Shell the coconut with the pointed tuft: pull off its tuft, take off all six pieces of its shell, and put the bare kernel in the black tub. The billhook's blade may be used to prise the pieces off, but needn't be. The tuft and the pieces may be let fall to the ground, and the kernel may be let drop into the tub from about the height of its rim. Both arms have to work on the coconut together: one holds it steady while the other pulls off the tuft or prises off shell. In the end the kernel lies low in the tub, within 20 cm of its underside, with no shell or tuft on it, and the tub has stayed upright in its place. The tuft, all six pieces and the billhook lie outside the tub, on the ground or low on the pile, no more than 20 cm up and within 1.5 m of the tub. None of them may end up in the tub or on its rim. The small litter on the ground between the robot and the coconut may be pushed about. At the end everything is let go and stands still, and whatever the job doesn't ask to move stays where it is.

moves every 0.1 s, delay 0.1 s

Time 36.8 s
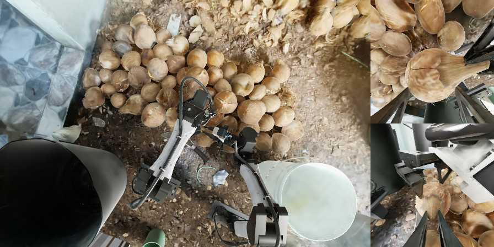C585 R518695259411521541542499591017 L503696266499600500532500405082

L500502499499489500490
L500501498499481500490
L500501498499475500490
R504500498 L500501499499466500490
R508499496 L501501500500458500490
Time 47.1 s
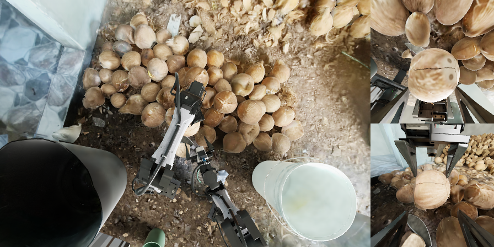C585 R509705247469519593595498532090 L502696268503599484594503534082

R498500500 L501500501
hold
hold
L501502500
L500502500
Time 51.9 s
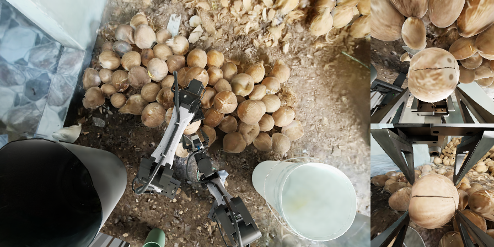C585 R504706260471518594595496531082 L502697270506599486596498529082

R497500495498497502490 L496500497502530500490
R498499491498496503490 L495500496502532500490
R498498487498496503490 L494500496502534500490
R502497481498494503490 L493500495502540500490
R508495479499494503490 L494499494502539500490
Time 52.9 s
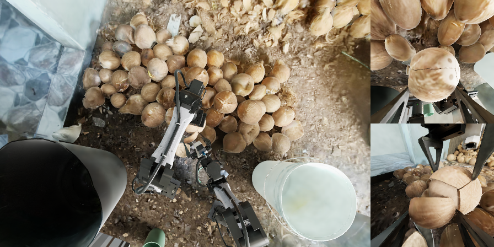C585 R505708250447522582584502554087 L507696269514598484593481469082

R533484508505486500500 L476502495511551502490
R528482512507496499500 L473503492508539507490
R523479516509503499500 L472504493505526510490
R503482504507499499500 L481504503506513507490
R498485499506498499500 L484502508507507507490
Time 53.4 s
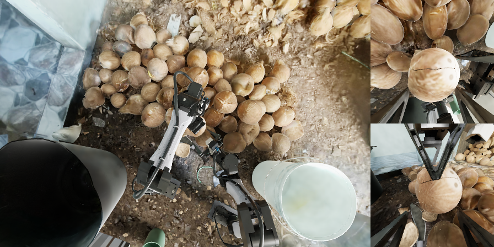C585 R515708252437522574577503564091 L506696266514598484570478432082

R498485500506498500500 L484502507506503507490
R499485500505498500500 L484502508506502507490
R499486500505499500500 L485501507505501507490
R499486500505499500500 L488501507504500506490
R499489501504500500500 L491501505503499504490
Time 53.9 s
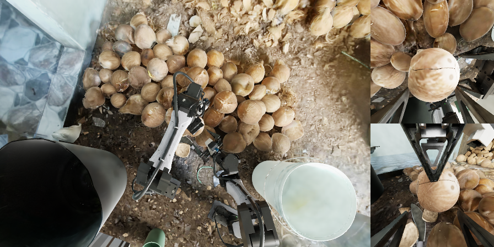C585 R515707251435521573575501566091 L504696266510598486567482427082

R500494500 L494501503502499502490
R500498500 L497500501
hold
hold
hold
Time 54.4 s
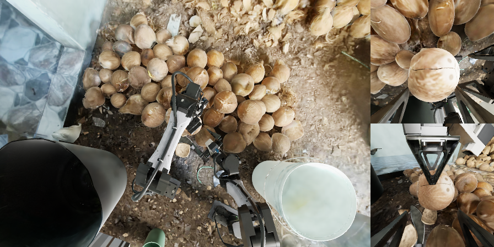C585 R515704252435519574575499566091 L502696268508599488567486427082

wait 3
R496504508
R491506515
R485508521
R481517520497500500500
R483520516495501499500
R487519513495501499500
R492517509495501499500
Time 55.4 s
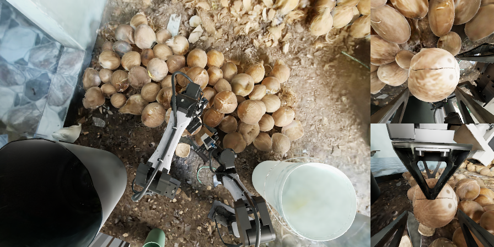C585 R509703259434515574574497567091 L502696268508599488567486427082

R495518506495501500500
R496519502494501500500
R497518501494501500500
R497516501495501500500
R497516501495501500500
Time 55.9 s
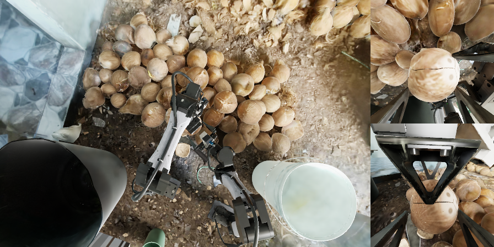C585 R508703260435516574575497567091 L502696268508599488567486427082

R497514500495501500478
R497509499497500500478
R497506498498499500484
R497506498498499500484
R498506497498499500484
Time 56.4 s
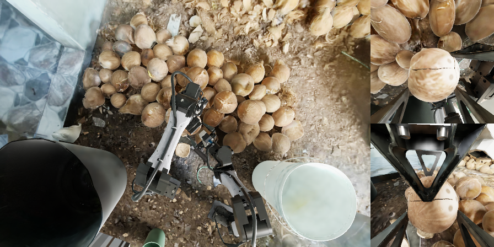C585 R508706261436517575576498565085 L501696268507599488568486428082

R498506497
R499506497 L502500499
R499506498 L502500499
R500505498 L502500499
R500505498 L502500499
R500505498 L502499499
R500505498 L502499499
R500505498 L502499500
R500504498 L502499500
R500504498
R500503499
R500503499
R500502498
R500502499
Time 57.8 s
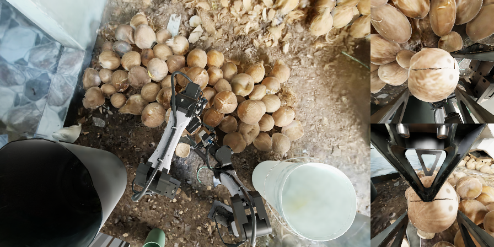C585 R508706261436517575576498565085 L501697268507599488568487428082

R500502499
R500502499
R500502498
R500502499
R500502499
R500502499
R500502499 L501499501501505499490
R500502499 L501499501501510499490
R500502499 L501499500501514498490
R500502499 L501500501502517498490
R500501498 L501500501503521498490
R500502498 L500500500503524499490
R499501496 L499500499503526499490
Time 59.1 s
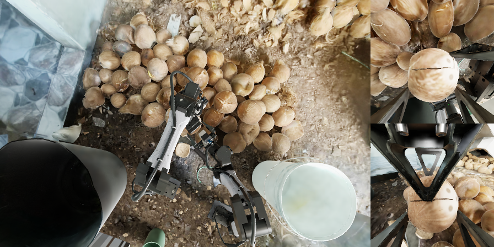C585 R509706262438517577577497563085 L502696269510599489565486425082

R498501495498497501490 L498500498503529499490
R499501493498496501490 L498500497502531500490
R499501491498495502490 L497500496503532500490
R502500488498495502490 L497500496503535501490
R503500486498494502490 L496500496504538501490
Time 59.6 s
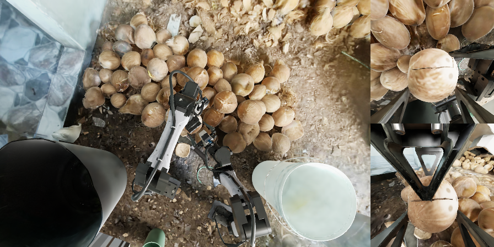C585 R509706262441517579579496561085 L503696269513599489561484422082

R507498482497492502490 L495500497505544501490
R509497479497489502490 L493501497506550501490
R512495477497483502490 L490501499508558500490
R513483482502479503490 L489503501508557499495
R512441508518477507510 L485508501506552497500
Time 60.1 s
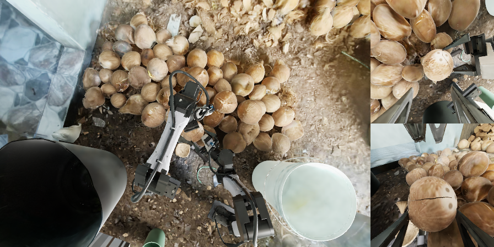C585 R514722250434537566573511567081 L505694268518598489518486403066

R516427522523476507512 L482511501505551494500
R500500500500500500508 L500500500500500500500
R500500500500500500500 L500500500500500500500
L498502500499495503500
R509477520508503501500 L492507500500501505500
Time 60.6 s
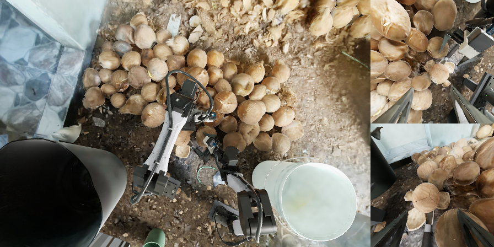C585 R514725246425538555564518574091 L507691268528595488494489401066

R509468524512503502500 L489511500500501508500
R509468524512503502500 L487512501500501509500
R509468524512503502500 L486513501500501509500
R509468524512503502500 L486513501500501509500
R507471520510502501500 L486513501500501509500
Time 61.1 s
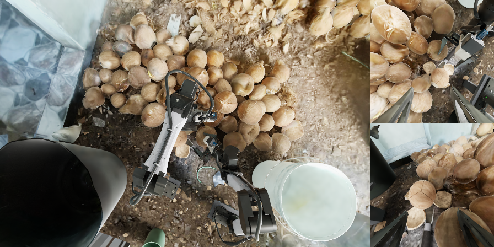C585 R515724248426536557565517574091 L508690268530595488493489401066

R504478512507501501500 L487512500499501509500
R501482507506500501500 L489511499499501507500
R500489503504500500500 L493510499499500505500
R500494501 L495509499498500504500
R500497501 L498505499
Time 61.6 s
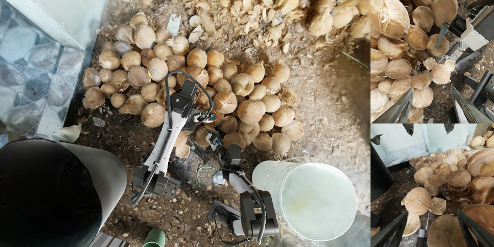C585 R516719251426532559566513574091 L505692268524596489493490401066

L500504500
L501503500
L501503500
hold
hold
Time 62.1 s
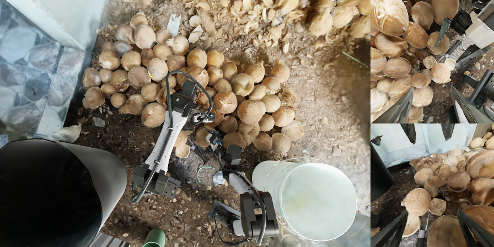C585 R516718251426532560566513574091 L505693268522597488493489401066

hold
hold
L488504490500494498526
L476509481499489496526
L462513469500481494513
L455510466503475492500
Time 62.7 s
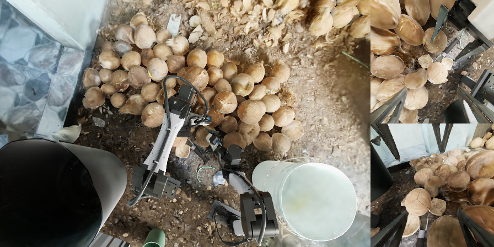C585 R516718251426532560566513574091 L500699263522596485498485401091

L457513465502472491500
L462517467501471490500
L470523472500471490500
L475525476500471490500
L482526482500471490500
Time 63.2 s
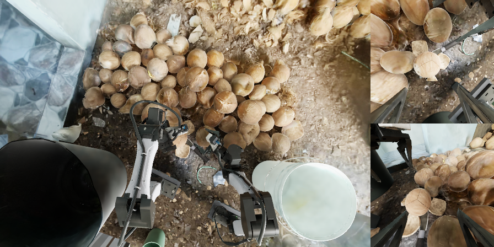C585 R516718251426532560566513574091 L482709249534594497533485407091

L487528485500470490500
L494530490500470490500
L498532493499469490500
L503528496498472490500
L505523498498475491500
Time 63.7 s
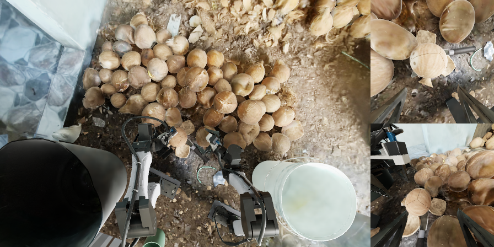C585 R516718251426532560566513574091 L476724244541590512563482425091

L504511500498483493500
L503503499498489495500
L502499501499494496500
L501498502500496497500
L501498502501497498500
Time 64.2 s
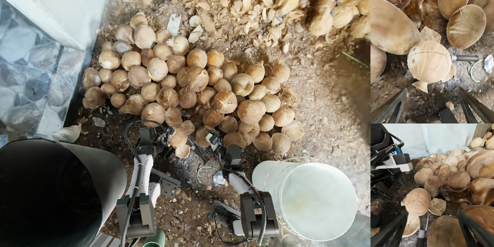C585 R516718251426532560566513574091 L477729244543589517573476436091

L500498502501497498500
L500498502
L500498502
L500498502
hold
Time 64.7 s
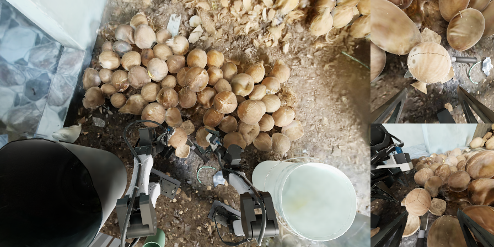C585 R516718251426532560566513574091 L478729244544588518575475439091

hold
hold
hold
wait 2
L502507501501500498500
L505513502501500496500
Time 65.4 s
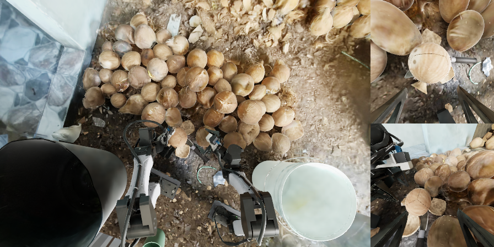C585 R516718251426532560566513574091 L478729245544588519575476438091

L509518502498500497500
L512520502496500497500
L510514500496500498500
L507509496496501499500
L505505495496501499500
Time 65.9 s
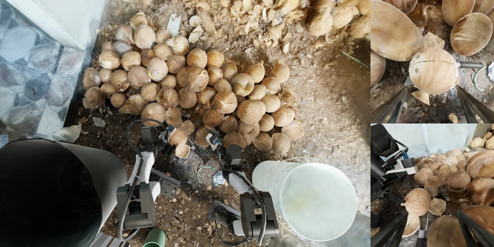C585 R516718251426532560566513574091 L479734247546586522575475439091

L504504496497501500500
L504503496
L504503497
L503503497
L502502498
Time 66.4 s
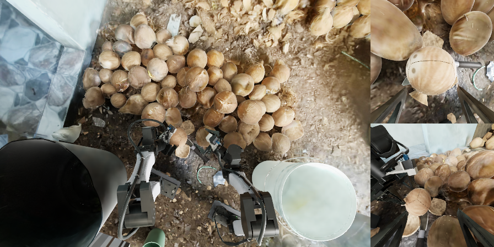C585 R516718251426532560566513574091 L480735247547586520575474439091

hold
hold
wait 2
L502502502
L505504504500501500500
L505506505
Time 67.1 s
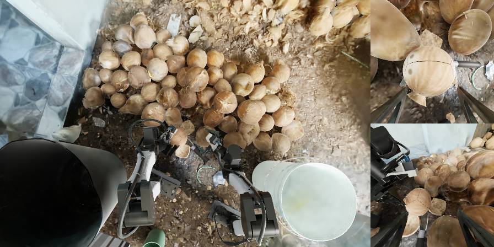C585 R516718251426532560566513574091 L481735246547586519574473439091

L504506506
L505504503
L504501501
L503499501
L502499501
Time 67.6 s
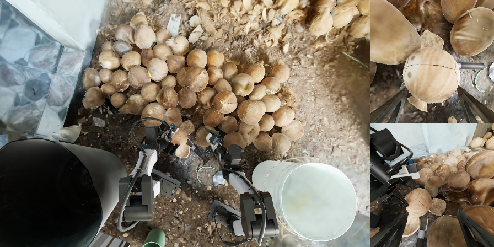C585 R516718251426532560566513574091 L482737248546587519574474438091

L502499501
L502499501
L502499501
L502499501
L502499501
L502499501
L502499501
L502499500
L502499500
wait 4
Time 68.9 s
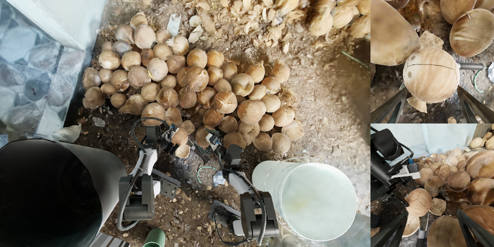C585 R516718251426532560566513574091 L482737248547586519574473439091

L499497501499502498500
L498496503498505496500
L497496505498506496500
L497498506500507496500
L498500505501505498500
L498501504502503499500
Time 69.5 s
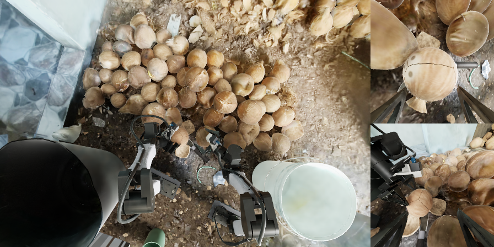C585 R516718251426532560566513574091 L483736249552584512569467436091

L497501502
L497501501
L496502500
L496502500
L496501500
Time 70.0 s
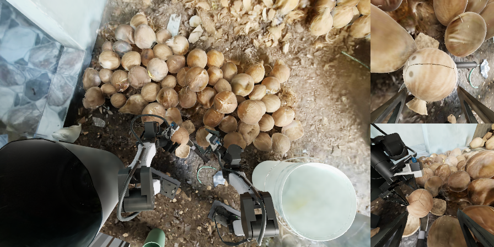C585 R516718251426532560566513574091 L483736249553584512568466435091

L497501501
L497501501
L497501501
L497501501
L498501501
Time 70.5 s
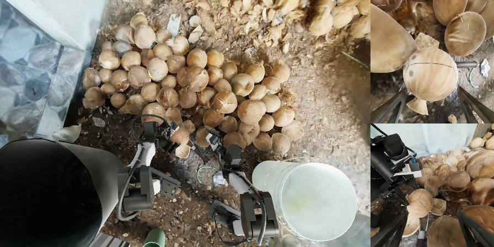C585 R516718251426532560566513574091 L483737249553584512568466434091

hold
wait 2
L500501502501502501500
L501502504502503501500
L501501505502503501500
L501501503502502501500
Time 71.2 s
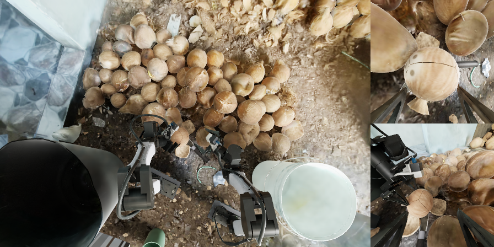C585 R516718251426532560566513574091 L483737250553584512567467434091

L501500503
L501500502
L502500502
L502500502
L501500502
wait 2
L502500502501505498500
